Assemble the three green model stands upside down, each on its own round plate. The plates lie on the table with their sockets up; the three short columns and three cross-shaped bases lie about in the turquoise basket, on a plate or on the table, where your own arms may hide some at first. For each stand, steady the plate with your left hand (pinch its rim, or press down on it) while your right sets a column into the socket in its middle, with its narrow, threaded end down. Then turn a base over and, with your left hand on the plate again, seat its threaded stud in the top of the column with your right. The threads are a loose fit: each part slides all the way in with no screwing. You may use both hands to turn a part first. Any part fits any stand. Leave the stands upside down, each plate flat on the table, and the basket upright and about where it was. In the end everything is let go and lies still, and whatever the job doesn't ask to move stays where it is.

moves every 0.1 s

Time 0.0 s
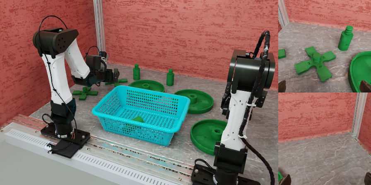C529 R612616463553511584584506446097 L462628530530530591595493471098

R495499508502497504500 L509497502498501500500
R489498516503494509500 L518493504497502501500
R481496531505489517500 L535486509494504502500
R473493544508485524500 L548477515494505501500
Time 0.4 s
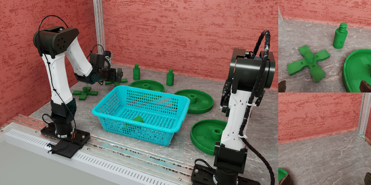C529 R610615468548512587586514451097 L470627532533534588594493467098

R469494554508482533481 L560480517492505502478
R466498558506480539481 L564491516488504504478
R466500559503479543489 L568512513485503507488
R464502559501478545500 L567526510484503509500
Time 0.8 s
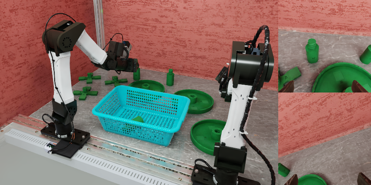C529 R601612486525517595583546470079 L494621537541540582591492459077

R460503554498478547500 L565532508486502509500
R455503550495479548500 L564532507488501509500
R447500545492479549500 L563527508491501508500
R442497541490480548500 L564523508492501507500
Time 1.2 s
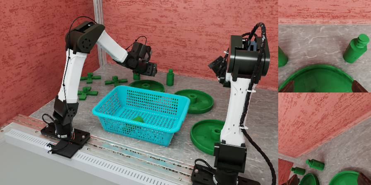C529 R589610503496524597560578483079 L518630540542552574588495454077

R444497538486481548500 L558519508493501507500
R447498536483482547500 L553516508493501507500
R457501531482484543500 L539515505493501508500
R463503526481486538500 L530515504493502509500
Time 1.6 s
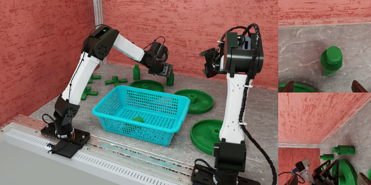C529 R575607516469527591526595480079 L537633542543558569586496450077

R471505518483489531500 L516518503493501509500
R476504513485491525500 L509520504494501508500
R483503506490494516500 L503518502495501507500
R489502503494496510500 L501514500497501505500
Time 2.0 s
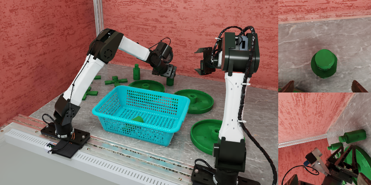C529 R570608520456530585506595470079 L540637543540564566586499449077

R493502501497497505500 L501508500498501503500
R494500502498498503500 L502503500
R496499502 L503502501
R496499503 L503502501
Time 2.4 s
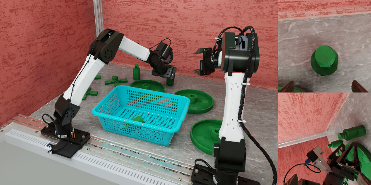C529 R569608520455531584504594467079 L540638543539565565586499449077

R497499502 L503501501
R498500501 L501503500
L501502500
hold
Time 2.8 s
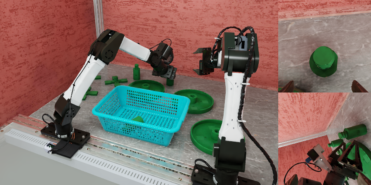C529 R568608521454531583503594467079 L540639543539565565586500448077

hold
hold
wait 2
L503505506
L506510512
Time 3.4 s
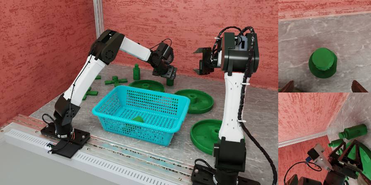C529 R568608521454531583503594467079 L541639544540565565586500448077

L509517517
L508522519
L504519518
L501514516
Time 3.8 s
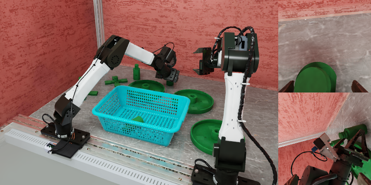C529 R568608521454531583503594467079 L545645549540565564585500448077

L499506512
L499502508
L498501505
L497501504
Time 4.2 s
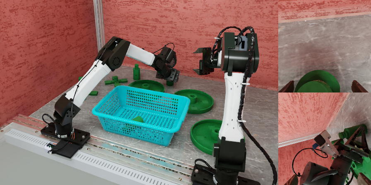C529 R568608521454531583503594467079 L546646550540565565585500448077

L496502504500499501485
L496503504499499501485
L496502504500499501491
L496503503
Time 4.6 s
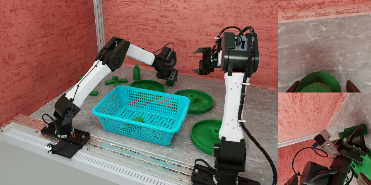C529 R568608521454531583503594467079 L546646551540565565585500448062

L496502502
L498502501
L499502500500500500460
L499502500500500500460
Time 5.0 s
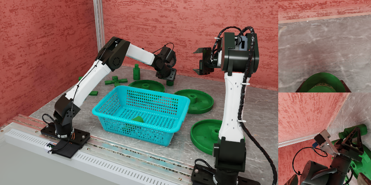C529 R568608521454531583503594467079 L545646551539565565585500448041

L500501500500500500460
L500500500500500500462
L501498498500500499462
L501494497501499499462
L500488495
L499482493
L497471490
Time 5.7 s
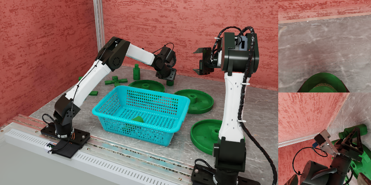C529 R568608521454531583503594467079 L545646551539565565585500448040

L496461487
R496499502500499501500 L492445490501497493490
R492498503499498503500 L491430495503494486490
R492499502496497508500 L492423501505489472490
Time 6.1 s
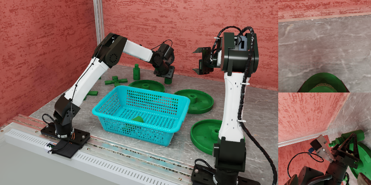C529 R568608521453530583503595467079 L542640549539566565587498451040

R494500500493495513500 L496422506507485461490
R494499498490494516500 L503428498507483453490
R492497497488493517500 L511432489507483449490
R488494496488494516500 L517433475507484446490
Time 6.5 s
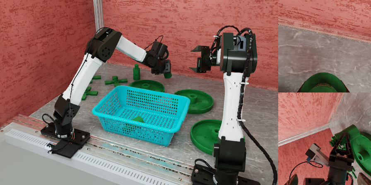C529 R564606522444529578494592461079 L539632547546551573589470465040

R486492496488494515500 L522428466507486443490
R484496498489495513500 L521422465506488440490
R483499501490496512500 L515419471505489438490
R484505503491497509500 L506420482504490441490
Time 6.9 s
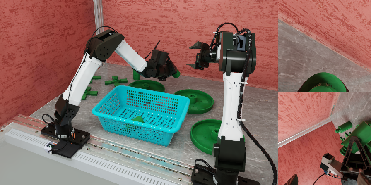C529 R561603523439528574486588455079 L546625535555528579571434474040

R485507504493497507500 L499425489503491446490
R489506503495498505500 L497432492503494454490
R494505502496499504500 L498439491503496461490
R496503500497500503500 L499449492503498472490
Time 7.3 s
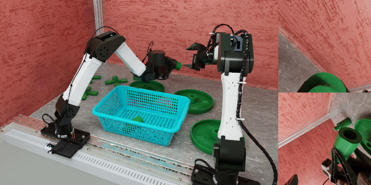C529 R558605524437529572483586451079 L545616535554508584545413479040

R498501500498500502500 L500458491503500481490
L499466492503500487490
L499470493503500490490
L499472493503501491490
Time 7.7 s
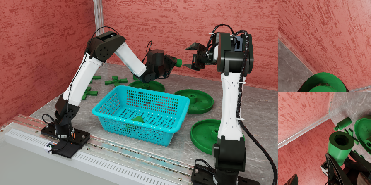C529 R558605525437529572483585451079 L545613534554503584539410479040

L500473493503501492490
L500475493502501493490
L500477495502501495490
L499486498502500497490
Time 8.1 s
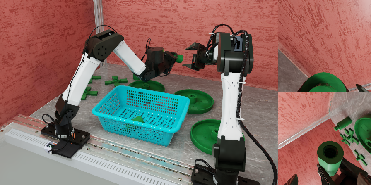C529 R558605525437529572482585450079 L545606533555497584532408476040

L499497500
L500506501
L500509501
L501509501
L501508501
L501508501
L501507501
L501507501
L501507501
L501507501
L501507501
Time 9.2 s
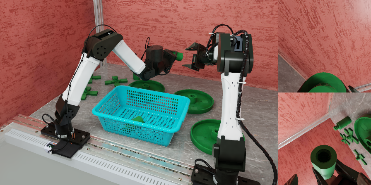C529 R557605524436529572482585450079 L545604533555496584531408475040

L501506501
L501505500
L501502500
hold
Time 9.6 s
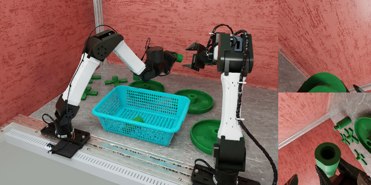C529 R557605524436529572482585450079 L545606533555497584533409476040

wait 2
R493503507
R487505514500499501500
R482508519
R481509521
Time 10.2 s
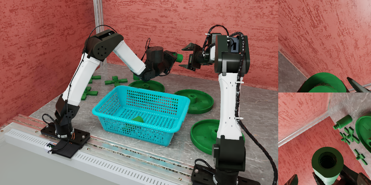C529 R552607528434528569483584449079 L545606533555497584533409476040

R487507518
R493503516
R498500511501503500500
R502500509501503499500
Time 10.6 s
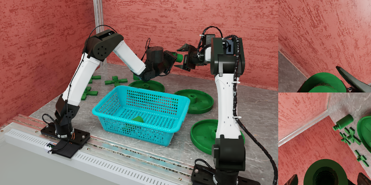C529 R548609532433528569483584449079 L545606533555498584533409476040

R503500505
R503500503
R503500502
R502500501
R502500501
R502500501
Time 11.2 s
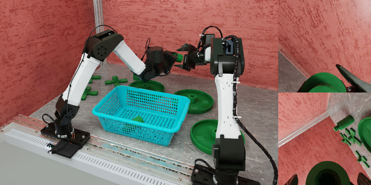C529 R548609533434528569483584449079 L545606533555498584533409476040

R503500501
R503500501
R502500501
hold
